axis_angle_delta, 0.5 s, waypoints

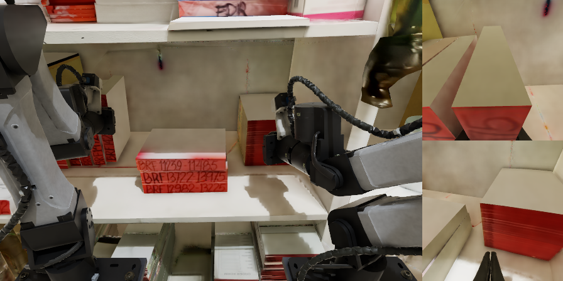R 278 -137 137, 94 23 -26, 24 -97 1, 3. L 386 299 162, 99 3 -15, 2 -100 -7, 32. Camera -244 3 424, 87 0 -49, 0 -100 -1

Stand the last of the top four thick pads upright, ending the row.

right position: 0.0 0.0 0.0; gripper: 1.8
left position: -0.5 0.0 -2.5; rotation: -0.32 0.95 0.07 5.8; gripper: 0.0
